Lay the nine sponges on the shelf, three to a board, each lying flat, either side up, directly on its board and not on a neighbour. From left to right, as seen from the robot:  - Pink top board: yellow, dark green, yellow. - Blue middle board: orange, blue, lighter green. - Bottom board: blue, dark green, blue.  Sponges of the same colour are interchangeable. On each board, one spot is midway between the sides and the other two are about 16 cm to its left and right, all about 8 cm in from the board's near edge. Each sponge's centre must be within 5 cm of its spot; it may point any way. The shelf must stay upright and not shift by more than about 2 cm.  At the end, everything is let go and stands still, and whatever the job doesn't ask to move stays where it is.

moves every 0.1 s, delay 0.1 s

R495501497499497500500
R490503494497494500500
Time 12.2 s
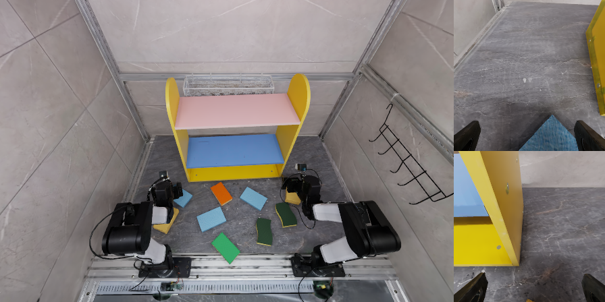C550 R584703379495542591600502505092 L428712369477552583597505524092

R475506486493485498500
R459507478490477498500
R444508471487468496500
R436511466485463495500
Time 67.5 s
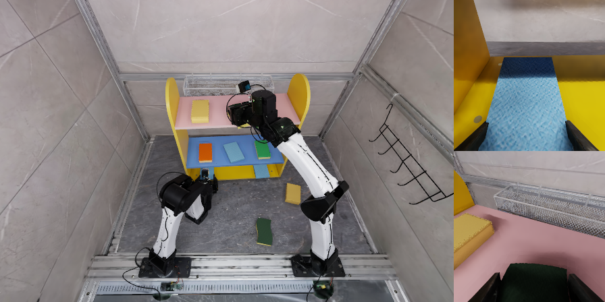C550 R510615404455528585588499547064 L476715386499521598600501501068

R500509501
R500508501
R500508501
R500508501
R500508501
R500508501
R500507501
R500507501
R500507501
R500507501
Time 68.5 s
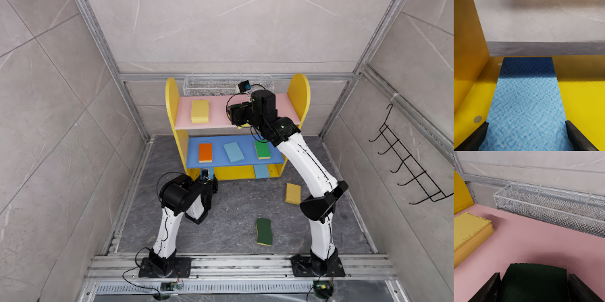C550 R510615404455529585588500547064 L476715386499521598600501501068

R500507501
R500507501
R500504501499500499528 L501499500500500500523
R500500501500500500528 L500499500500500500523
R501500501500501499515 L501500500500500500513
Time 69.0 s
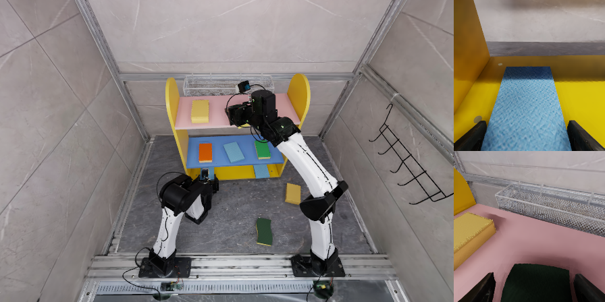C550 R509615404454529584588500548083 L476715386499521598600501501084

R503499503 L500500499
R503499503 L500500499
R503499503
R504498502 L501498494
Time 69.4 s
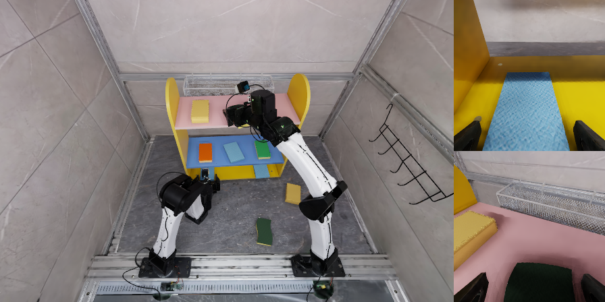C550 R509616403454530584588500548091 L476715386499521598600501501090

R504497501 L501496489
R508489493 L501490474
R512481485 L502482460
R520478469500502499500 L505475451501499500500
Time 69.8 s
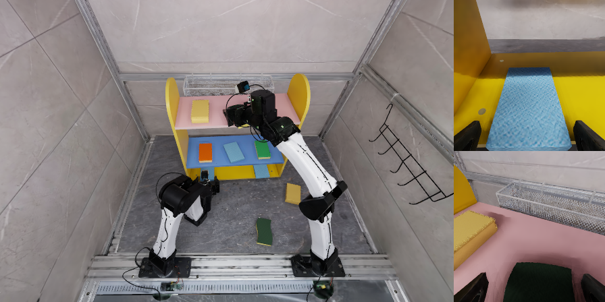C550 R510616403455531584588500548091 L476715381500523597600502500090

R526475454500502499500 L506474449500499499500
R530475442500503500460 L506479453497498500500
R529468437502504502460 L506486456494497501500
R523465444505504505460 L513495457492497502500
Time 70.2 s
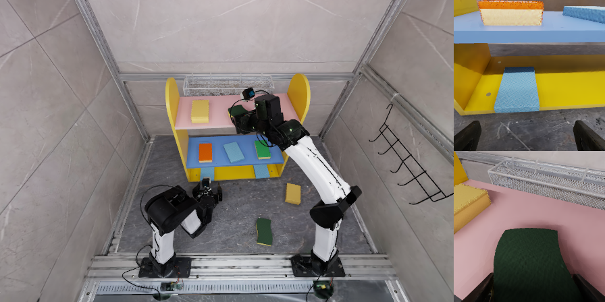C550 R517620393461542582590497544067 L482704366504521598600498496090

R519470454506504506472 L519505454490497505500
R514477469508503507472 L527514452489498507500
R509482479508502508472 L532516454490498507500
R504483487508501507490 L538515456492498506500
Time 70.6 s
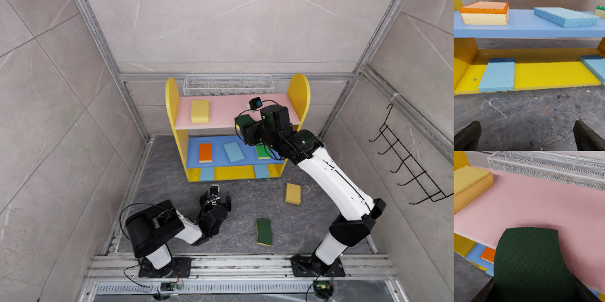C550 R523621381465545582591496540061 L494701352510528596599496490090

R501485491507500506490 L539515456493498506500
R500484493507499505490 L538516457494497507500
R500483493506499505490 L535520457495497509500
R500483493505499504490 L530519458496496510500
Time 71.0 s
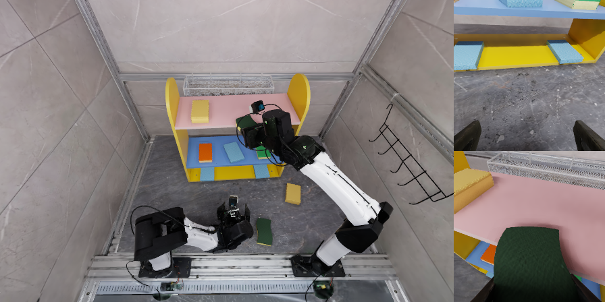C550 R523622380465542584592498539061 L515702337517535592598492484090

R500483493505499504490 L527517458498496510500
R500482493505499504490 L525513459499496510500
R500482493505499504490 L524511460500496510500
R500483493505499504490 L520509462502495511500
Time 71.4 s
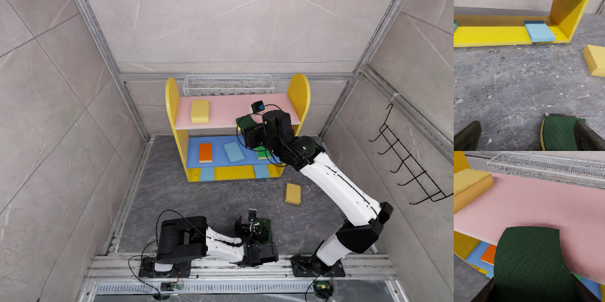C550 R523622380465541584592498539061 L533706322519541589598491483090

R500483494504499504490 L517507464503495511500
R500483495504498504490 L508506471504496511500
R500484497504499504490 L502504476505496512500
R500484498504499504490 L494502486505497512500
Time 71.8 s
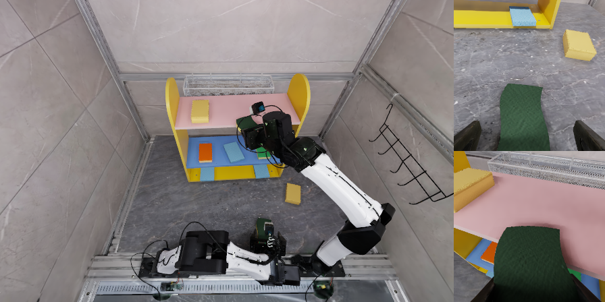C550 R523622379465541584592497539061 L546708310517545588598490486090

R500485498504499503490 L492502491505498511500
R499487499503499503490 L486502497505499511500
R498489501503499503490 L486503499505500511500
R498490501503500502490 L488503500505500510500
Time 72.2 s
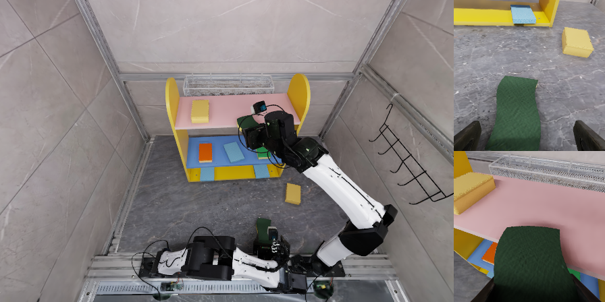C550 R524620378465540585592498539060 L547708306514545588599492489090

R498491501503500502490 L489503500505501510500
R499492501503500502490 L491503500505501509500
R500493501 L491503500505501509500
R500495501 L492502500505501508500
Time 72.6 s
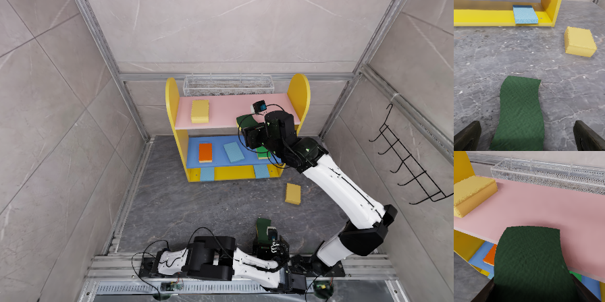C550 R523619378464538585592499539060 L546709306512545588599495489090

R501497501 L494499501505501506500
R501498500 L497496502504501503500
L499496502
L500498501
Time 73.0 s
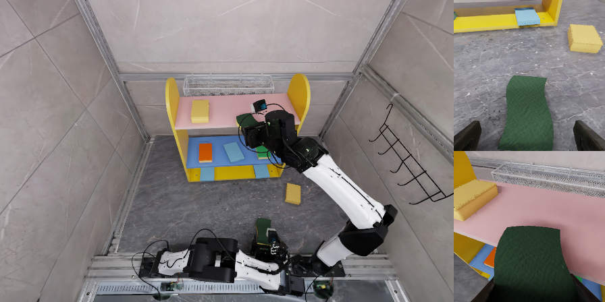C550 R523618378464537586592499539060 L545709306511543590599500488090

hold
hold
hold
hold
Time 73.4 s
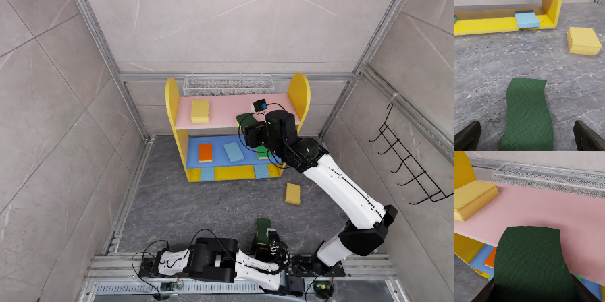C550 R523618378464537586592499539060 L545708306511541590599500488090

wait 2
R499497503499500500507
R498492505
R492490518500498500500
R485501533499497498500
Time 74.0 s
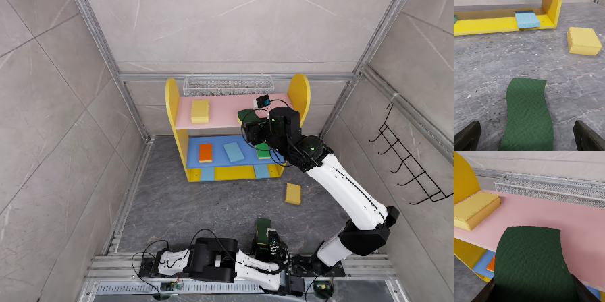C550 R524610378462531587592501540060 L545708306511541590599500488090

R476520550497495496500
R472532559497494495500
R472534554496494495500
R473528545497494496500
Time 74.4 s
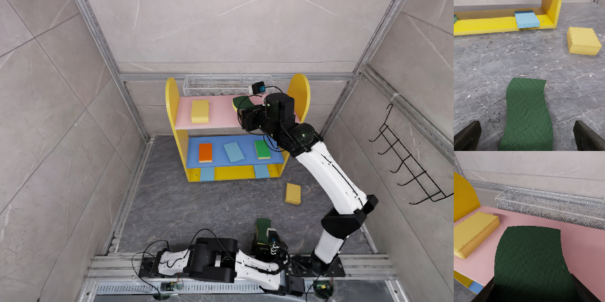C550 R518608391460528587591501542060 L545708306511541590599500488090

R477523535498495498500
R482526528497496498500
R488530521496498497500
R491531517495499497500
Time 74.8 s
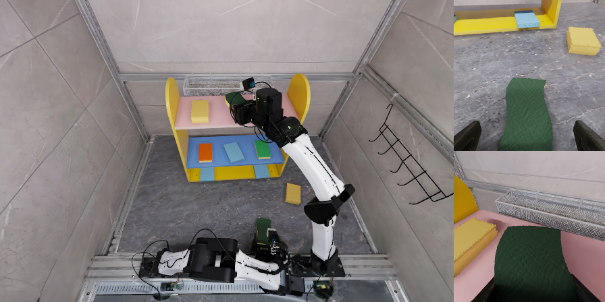C550 R512610401456527586589500545060 L545708306511541590599500487090

R493527513496499497500
R494524512496499497500
R494525512496500497500
R495525512496500497500
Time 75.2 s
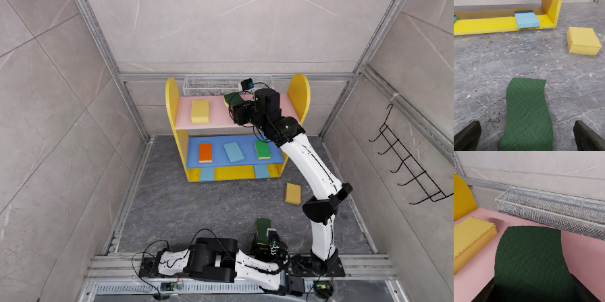C550 R512612401456527585589500546060 L545709306511541590599500487090

R495525512496500498500
R495525512496500498500
R495523511496500498500
R496518508497500498500
R497509503
